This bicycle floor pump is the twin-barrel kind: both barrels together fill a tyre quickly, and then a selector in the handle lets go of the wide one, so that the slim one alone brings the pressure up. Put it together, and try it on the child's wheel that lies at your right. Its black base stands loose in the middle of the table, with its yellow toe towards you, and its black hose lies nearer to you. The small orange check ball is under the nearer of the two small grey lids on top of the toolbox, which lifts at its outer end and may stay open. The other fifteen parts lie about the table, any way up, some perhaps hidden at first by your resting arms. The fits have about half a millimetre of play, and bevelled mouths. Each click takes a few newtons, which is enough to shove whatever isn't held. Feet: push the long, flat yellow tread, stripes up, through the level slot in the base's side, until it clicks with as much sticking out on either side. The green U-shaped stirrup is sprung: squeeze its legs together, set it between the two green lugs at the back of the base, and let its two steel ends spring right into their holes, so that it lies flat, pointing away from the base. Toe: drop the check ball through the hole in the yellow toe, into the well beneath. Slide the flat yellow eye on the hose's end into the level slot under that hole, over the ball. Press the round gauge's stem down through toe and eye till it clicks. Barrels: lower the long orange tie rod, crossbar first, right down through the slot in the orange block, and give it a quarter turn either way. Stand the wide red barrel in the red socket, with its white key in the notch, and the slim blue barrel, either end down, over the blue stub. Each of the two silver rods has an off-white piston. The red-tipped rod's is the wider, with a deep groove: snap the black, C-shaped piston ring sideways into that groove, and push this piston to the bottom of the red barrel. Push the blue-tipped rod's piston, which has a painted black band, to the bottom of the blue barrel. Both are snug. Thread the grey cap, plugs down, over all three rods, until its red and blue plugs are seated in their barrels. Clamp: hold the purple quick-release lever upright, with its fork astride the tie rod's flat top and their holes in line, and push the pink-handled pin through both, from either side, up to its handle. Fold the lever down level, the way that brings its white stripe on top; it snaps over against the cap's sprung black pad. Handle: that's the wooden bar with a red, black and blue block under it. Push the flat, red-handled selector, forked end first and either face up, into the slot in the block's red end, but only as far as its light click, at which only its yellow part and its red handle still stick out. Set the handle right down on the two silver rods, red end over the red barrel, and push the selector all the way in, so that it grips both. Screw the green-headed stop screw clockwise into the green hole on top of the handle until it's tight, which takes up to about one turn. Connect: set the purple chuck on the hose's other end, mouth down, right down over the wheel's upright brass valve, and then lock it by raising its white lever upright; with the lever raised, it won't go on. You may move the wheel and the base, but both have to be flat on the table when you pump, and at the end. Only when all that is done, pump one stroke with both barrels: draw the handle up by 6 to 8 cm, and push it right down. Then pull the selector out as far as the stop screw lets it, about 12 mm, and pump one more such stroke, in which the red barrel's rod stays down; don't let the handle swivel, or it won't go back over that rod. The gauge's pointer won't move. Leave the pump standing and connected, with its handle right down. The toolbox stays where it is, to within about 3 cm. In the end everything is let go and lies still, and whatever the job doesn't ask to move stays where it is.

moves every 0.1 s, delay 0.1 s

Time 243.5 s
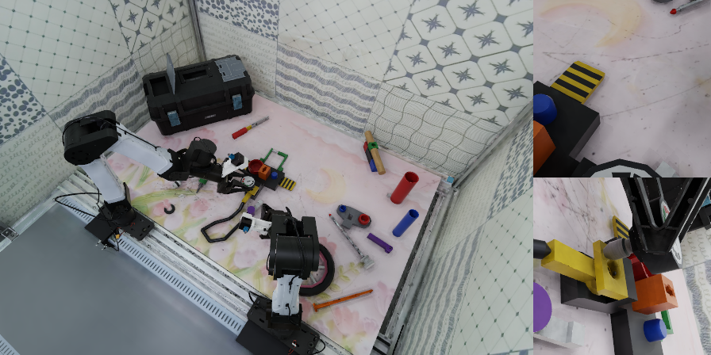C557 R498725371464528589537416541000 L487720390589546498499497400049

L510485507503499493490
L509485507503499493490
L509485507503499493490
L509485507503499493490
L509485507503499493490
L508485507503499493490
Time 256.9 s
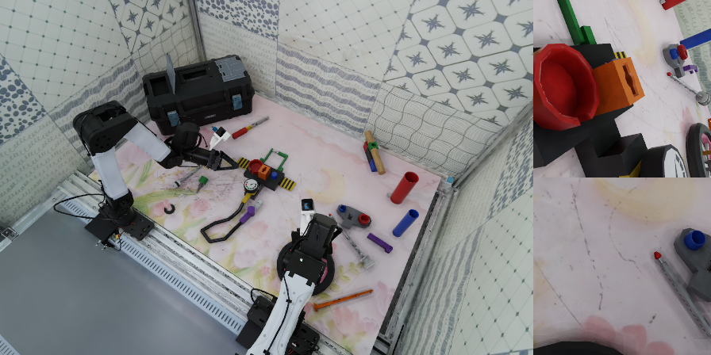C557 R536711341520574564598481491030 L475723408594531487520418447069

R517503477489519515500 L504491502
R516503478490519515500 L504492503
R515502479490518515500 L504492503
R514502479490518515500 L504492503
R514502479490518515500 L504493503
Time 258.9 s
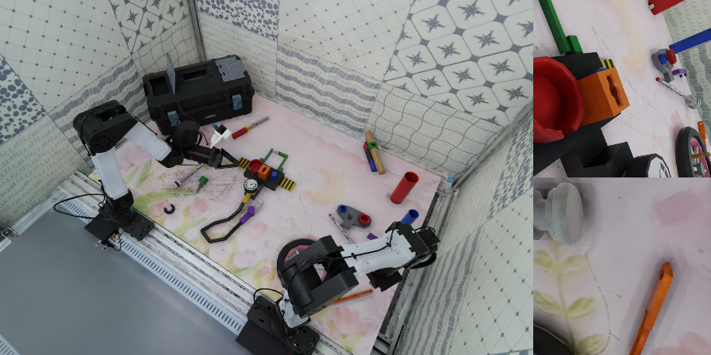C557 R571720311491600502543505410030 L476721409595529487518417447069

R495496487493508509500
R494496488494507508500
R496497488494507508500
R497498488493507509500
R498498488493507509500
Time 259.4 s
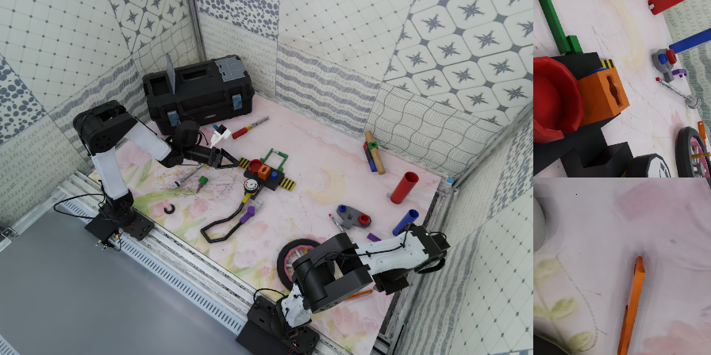C557 R573720308485599498534503406030 L476721409595529487518417447069

R497497488493507509500
R494496490495506507500
R492495492496504506500
R490495494497502506500
R491495494497501505500
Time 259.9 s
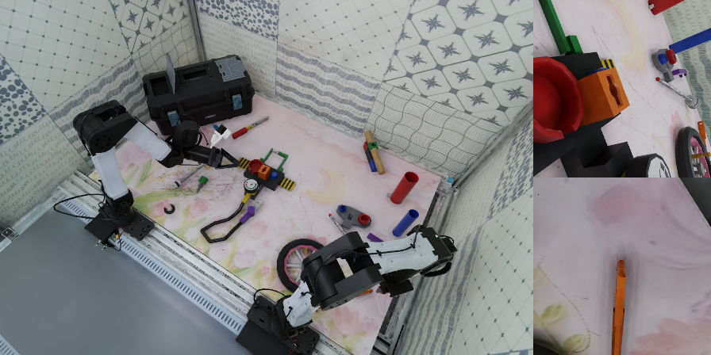C557 R575721307481598496529501404030 L476721409595529487518417447069

R491496495497501505500
R491496495497501505500
R491496495497501505500
R491496495497500505500
R491496495498500505500
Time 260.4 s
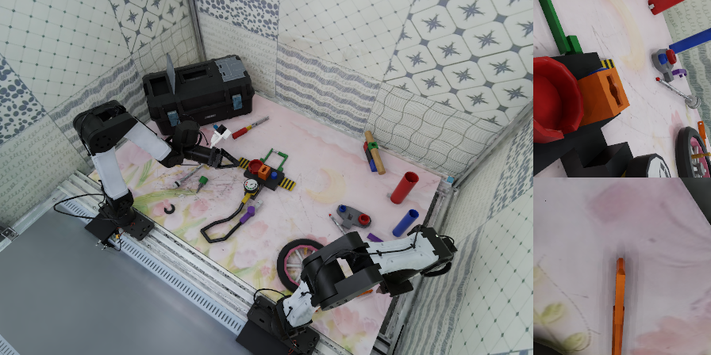C557 R575721307481598496528501404030 L476721409595529487518417447069

R491496495498500505500
R491496495498500505500
R491496495497500505500
R491496495497500505500
R493497496498500504500
R494497496498500504500
R494498497498500503500
R494498497498500503500
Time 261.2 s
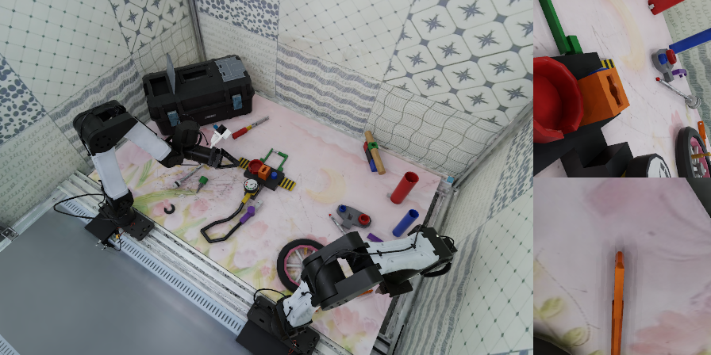C557 R574720306480598495528501404030 L476721409595529487518417447069

R494498497498500503500
R494498497498500503500
R494498497498500503500
R494498497498500503500
R494498497498500503500
R494498497498500503500
R495498497499500503500
R496498498
R498499499
hold
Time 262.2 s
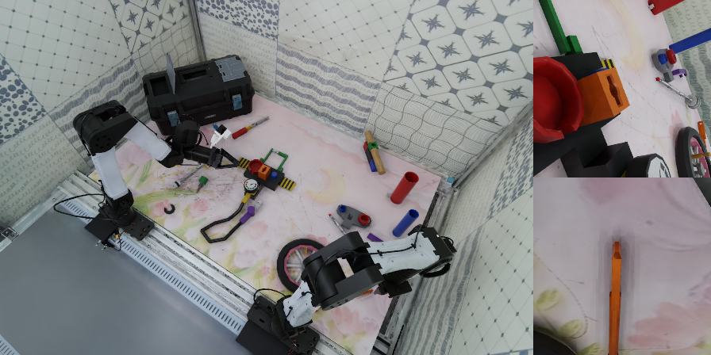C557 R573720305477597494528500404030 L476721409595529487518417447069

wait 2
R497514500
R494528500499500500500
R492538500
R494535501
R500530502499501498500
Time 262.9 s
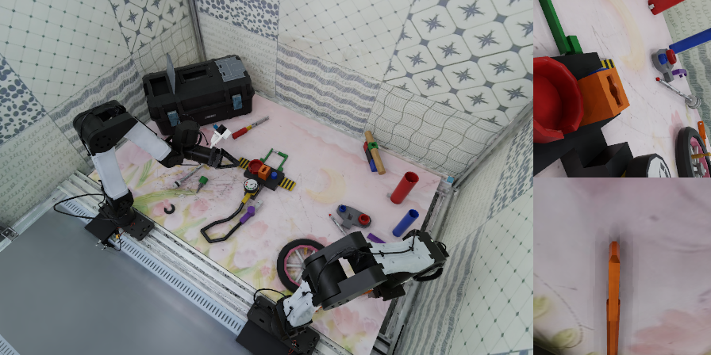C557 R569728304474596492527500404030 L476721409595529487518417447069

R502525503500501496500
R500524502500500497500
R498522502
R499519502
R499516502
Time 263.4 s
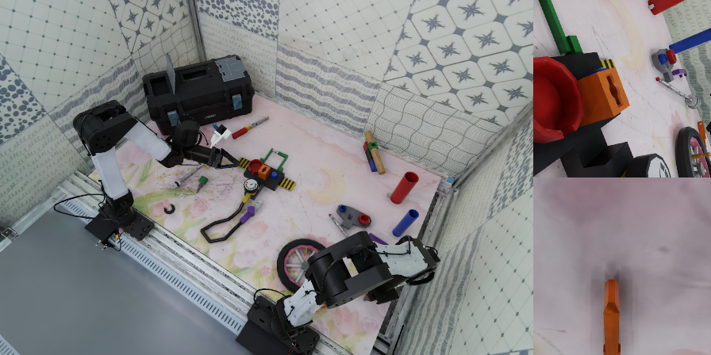C557 R569735304476597492526499404030 L476721409595529487518417447069

R498514502
R497514501
R496514501
R496513501
R497510501
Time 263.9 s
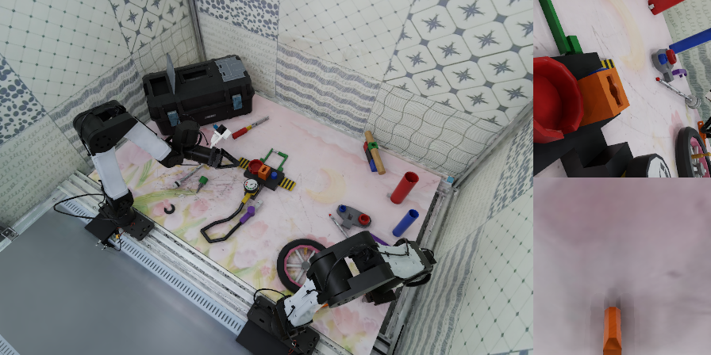C557 R569739304476597493526499404030 L476721409595529487518417447069

R497507501
R497506501
R496506501
R496505501
R496505501
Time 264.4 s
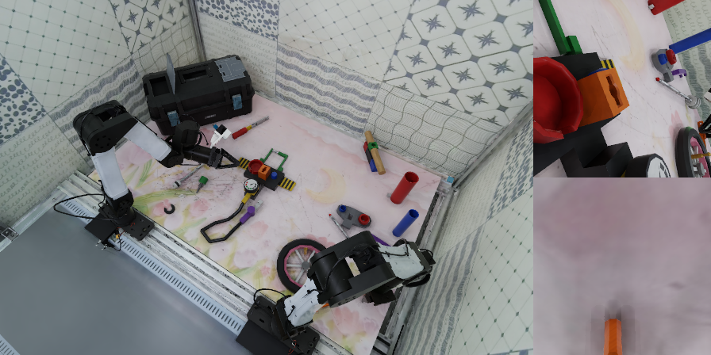C557 R569739304477597493526499404030 L476720409595529487518417447069

R496505501
R496505501
R496505501
R496505500
R498503500
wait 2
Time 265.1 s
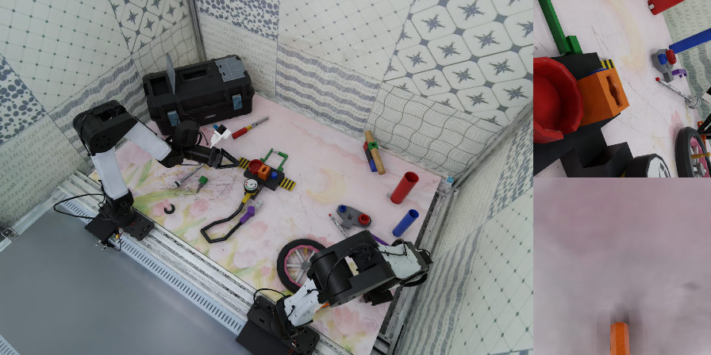C557 R568740305477597492527499404030 L476720409595529487518417447069

hold
R500500500500500500469
R500500500500500500469
R500500500500500500488
R500500500500500500493
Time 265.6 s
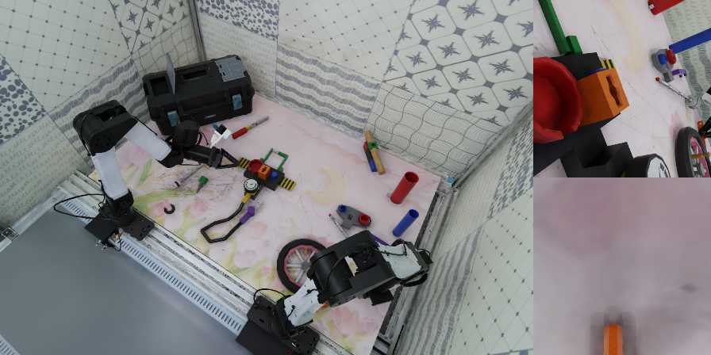C557 R568740305477597492527499404008 L476720409595529487518417447069

R500500500500500500492
R500500500500500500492
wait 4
R500482499
R500464499
R500456499
R501453499
R491457508505496499492
R481462518510491500492
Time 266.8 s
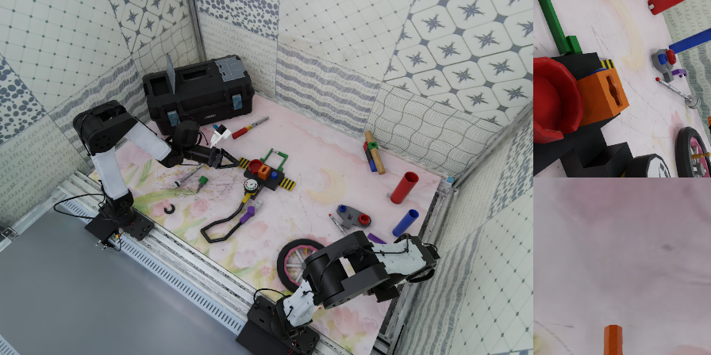C557 R570730305478597493527499404008 L476720409595529487518417447069

R475464527514486499492
R473465535519482499492
R472467537521481499492
R470470537522481500492
R470471537522481500492
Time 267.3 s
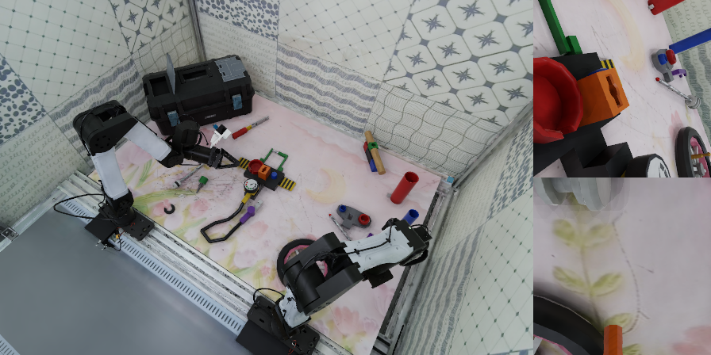C557 R562720317482598506546514412008 L476720409595529487518417447069

R469472537522481500493
R470471537523481500492
R470471538523481500492
R470470538523481500492
R470469539524481499492
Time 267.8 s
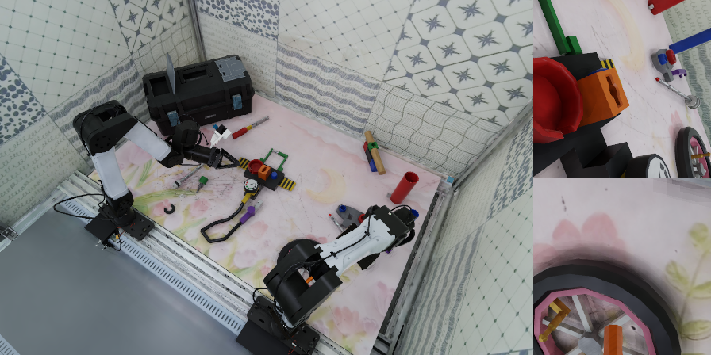C557 R552712330479595523565531431008 L476720409595529487518417447069

R472467540525481499492
R474466541526481498492
R476464542526481497492
R477462544527480496492
R478459545529480496492
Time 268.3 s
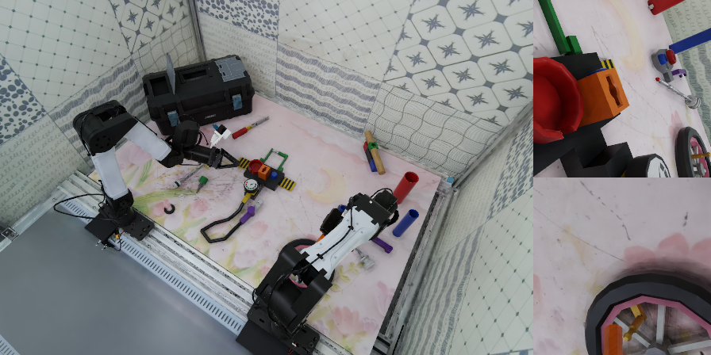C557 R540705343471588536578544456008 L476720409595529487518417447069

R479457546530481496492
R478457545530481496492
R477455545530481496492
R477454545530480496492
R477453545531480496492
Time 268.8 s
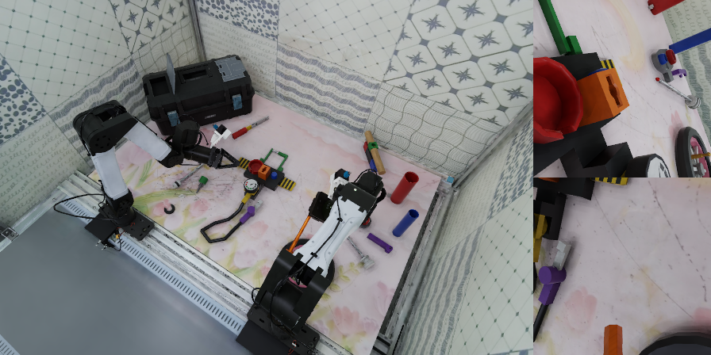C557 R531697357462579549586550486008 L476720409595529487518417447069

R477454545531480496492
R477457545530480497492
R477459545530480498492
R477460545530479498492
R476462544530479498492
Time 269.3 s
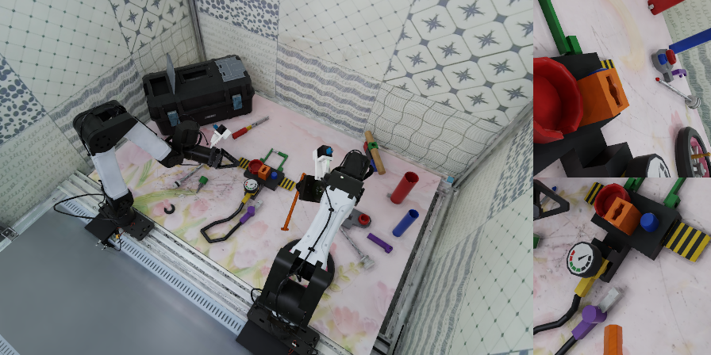C557 R522689371452566557586547518008 L476720409595529487518417447069

R476462544531479497492
R475464543531479497492
R475465543531479498492
R475468543532478498492
R475470542532478498492
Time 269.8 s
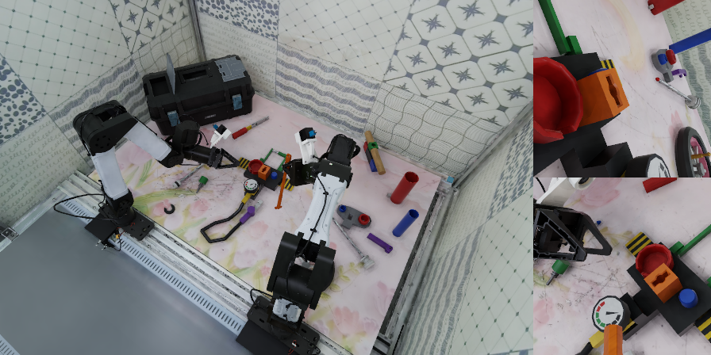C557 R513685385439553559579539548008 L476720409595529487518417447069

R475474541533478498492
R475475540533478498492
R475477539533478498492
R476477537532479498492
R482475527528483498492
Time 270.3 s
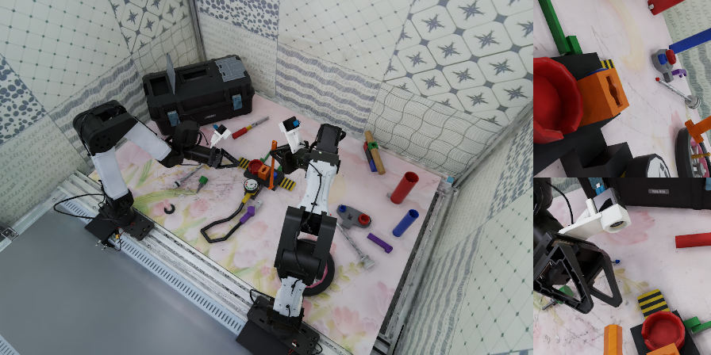C557 R503687399426541554565523572008 L476720409595529487518417447069

R484476523526485499492
R486478519524486499492
R486480519522487500492
R487483517520488500492
R491481511517491501492
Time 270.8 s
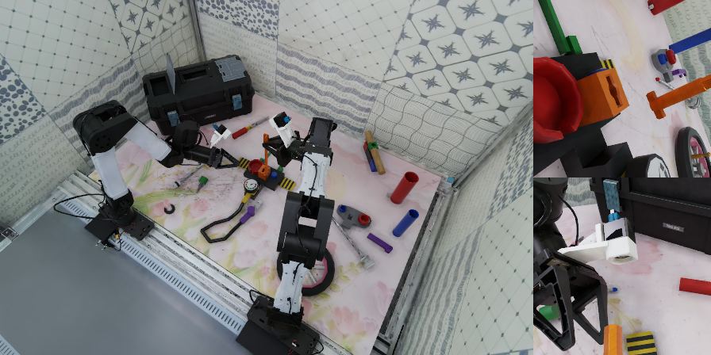C557 R498689407420534550556510582008 L476720409595529487518417447069

R495481507515493501492
R497483505513494501492
R497487504511495501492
R497491503510495501492
R497493502509496501492
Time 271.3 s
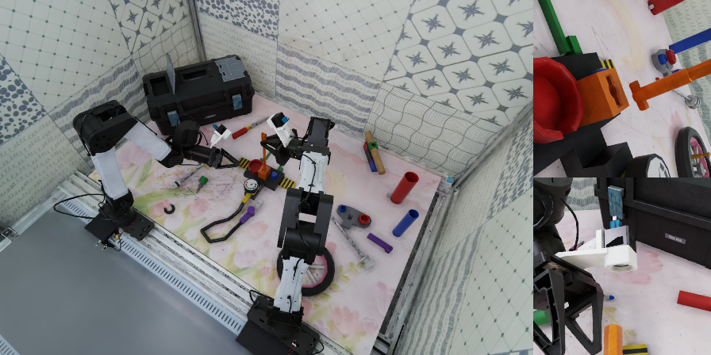C557 R498689408419532550554506584008 L476720409595529487518417447069

R497494501509496501492
R497494500508496501492
R497492500507496501492
R497490501507496501492
R497490501507496502492
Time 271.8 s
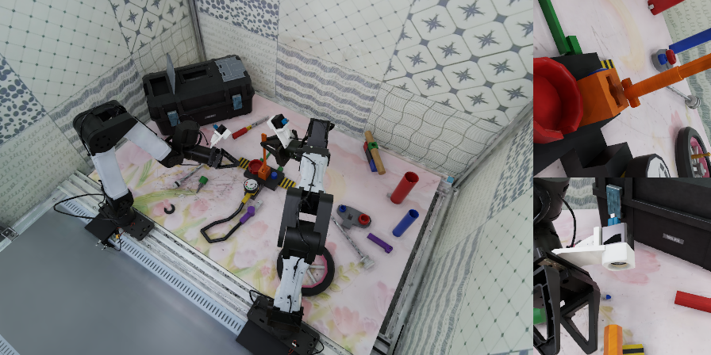C557 R498690408419531550554504584008 L476720409595529487518417447069

R497490501507496502492
R497489500507496502492
R497489500506496502492
R497490499506496502492
R497490499506496502492
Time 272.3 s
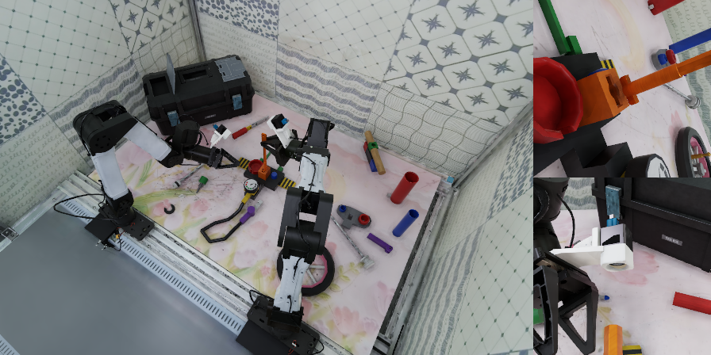C557 R498690409419531550554503584008 L476720409595529487518417447069

R497490499506496502492
R497490499506496502492
R497490499506496502492
R497491500505496501492
R498493500504497501492
R499495501503498500492
R500496501
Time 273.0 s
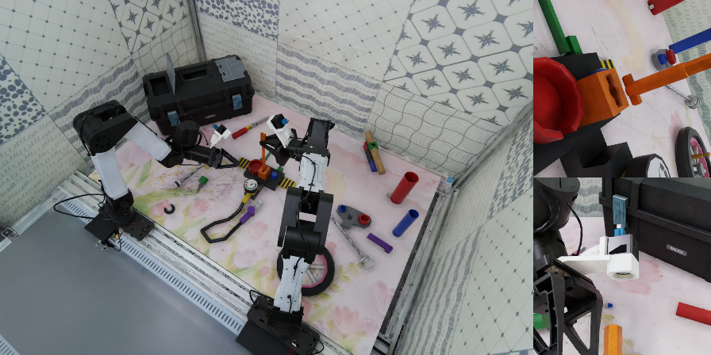C557 R497689408417528548551501586008 L476720409595529487518417447069

R500496502
R501496502
R501496502
R501496502
R501496502
R501496502
R501496502
R501496502
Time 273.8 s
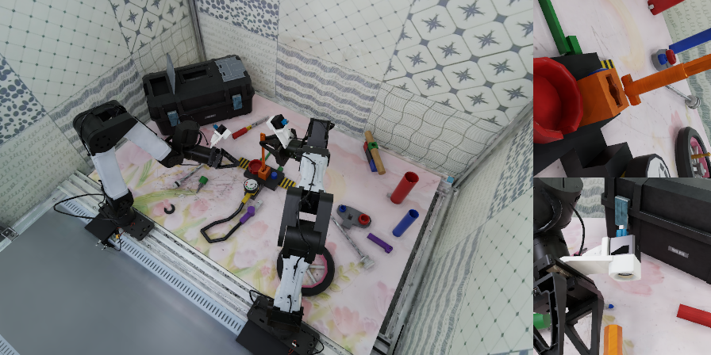C557 R497689408417527548550500587008 L476720409595529487518417447069

R501496501
R501497501
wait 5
R502502500
R504505500499499500492
R504507500500498500492
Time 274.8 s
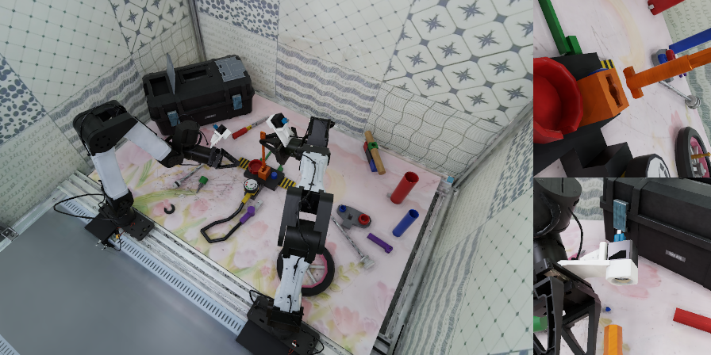C557 R497688409416527548549499587008 L476720409595529487518417447069

R503508499500497499492
R502506498
R502503498
R502501497
R501501498
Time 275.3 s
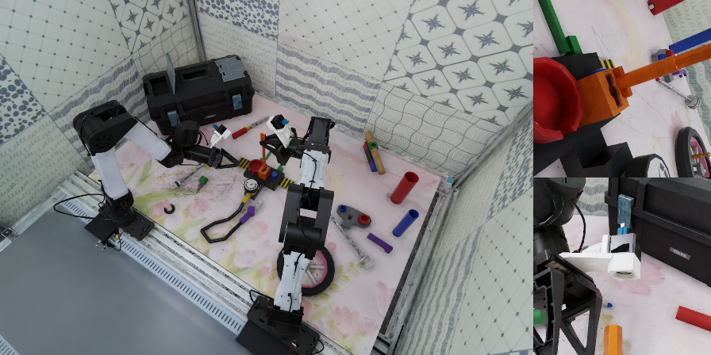C557 R497690409415528546547498588008 L476720409595529487518417447069

R502500498
R502500499
R502500499
hold
R501501499
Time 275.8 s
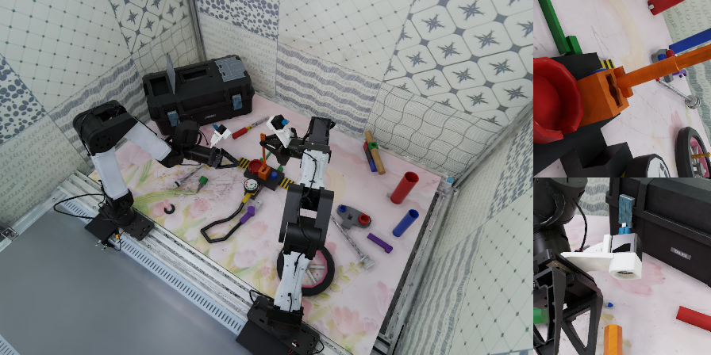C557 R497690409415528546547498588008 L476720409595529487518417447069

R501501499
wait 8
R500501498
R500501498
R500501497
R499501496
R499501496
R499501496
R499503496
R499505497
R499505497
R499504499
R500505499
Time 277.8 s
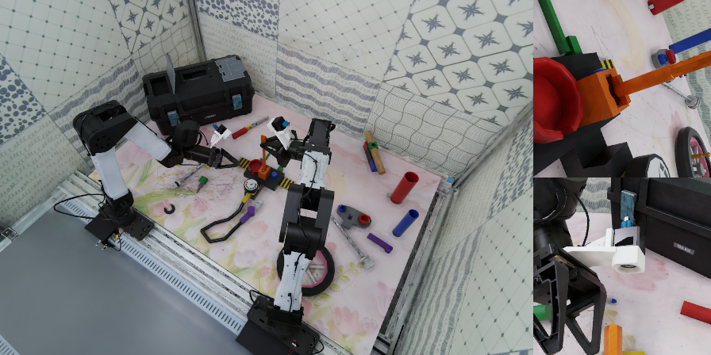C557 R497691408415528545547500588008 L476720409595529487518417447069

R500506500
R500507500
R500508500
R500508500
R500507500
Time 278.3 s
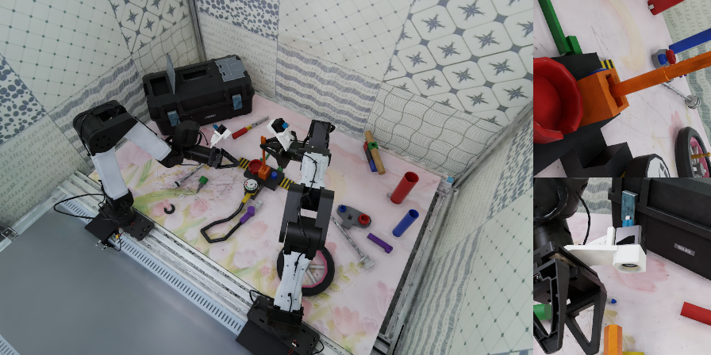C557 R497692408415527545546498589008 L476720409595529487518417447069

R500507500
R500506500
R500506500
R500506500
R500506500
R500506500
R500506500
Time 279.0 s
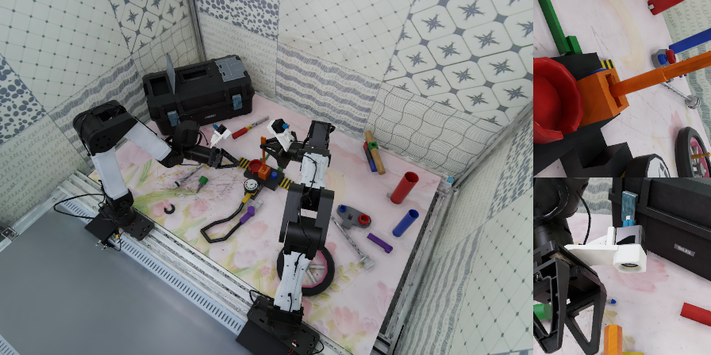C557 R497692408415526545546498589008 L476720409595529487518417447069

R501506501
R501506501
R502506501
R502506501
R500500500500500500492
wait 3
R501503501499501500492
R502506501498501499492
R502508501497501499492
